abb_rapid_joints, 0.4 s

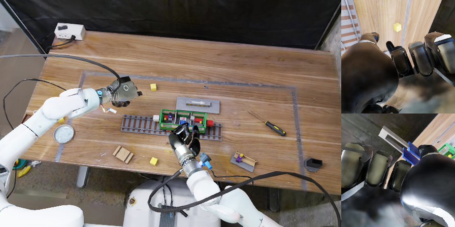R joints -60 -40 -37 -157 -143 51 35, 426 -39 227, 85 -32 -42, -34 -94 4, 19, tips 37 -142 241, 38 -170 241, 32 -137 144, 51 -142 133, 63 -144 118. L joints 23 75 45 -111 47 -25 -14, 552 209 159, 31 8 -95, 75 -64 19, 19, tips -40 150 233, -40 178 233, -17 148 143, 1 156 132, 19 161 122. Camera 32 1 1135, 43 4 -90, 9 -100 0
T_ROB_R: MoveAbsJ [-59.9,-39.6,-37.4,-156.6,-143.3,51.4,35.0], vmax, fine, tool0;
T_ROB_R: g_MoveTo 19.4;
T_ROB_R: Set_thumb [36.7,-142.3,241.4];
T_ROB_R: Set_index [38.0,-170.4,241.1];
T_ROB_R: Set_middle [31.6,-137.4,143.6];
T_ROB_R: Set_ring [50.9,-141.6,132.6];
T_ROB_R: Set_little [62.6,-143.8,118.4];
T_ROB_L: MoveAbsJ [23.0,74.8,44.5,-111.0,47.0,-25.3,-14.0], vmax, fine, tool0;
T_ROB_L: g_MoveTo 19.3;
T_ROB_L: Set_thumb [-39.8,150.4,233.0];
T_ROB_L: Set_index [-39.8,178.0,232.6];
T_ROB_L: Set_middle [-17.1,148.2,143.1];
T_ROB_L: Set_ring [0.7,155.9,132.1];
T_ROB_L: Set_little [18.7,160.7,122.1];

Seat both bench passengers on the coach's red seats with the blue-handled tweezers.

T_ROB_R: MoveAbsJ [-58.5,-36.5,-34.8,-159.5,-139.0,57.4,37.1], vmax, fine, tool0;
T_ROB_R: g_MoveTo 21.5;
T_ROB_R: Set_thumb [36.8,-142.5,241.3];
T_ROB_R: Set_index [38.2,-169.6,240.8];
T_ROB_L: g_MoveTo 22.0;
T_ROB_L: Set_thumb [-39.4,151.2,232.7];
T_ROB_L: Set_index [-39.7,177.8,232.5];
